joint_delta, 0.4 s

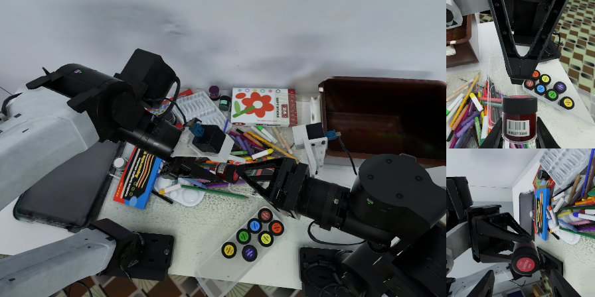R joints 41 30 22 -13 -26 76, 140 -17 204, 33 89 -32, -5 -33 -94, 59. L joints -20 74 53 -63 55 81, 154 36 184, -22 -79 -58, -96 26 1, 32. Camera 50 2 557, 36 8 -93, 8 -100 -5

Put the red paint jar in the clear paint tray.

R504506503503498496501 L503497497498512503493
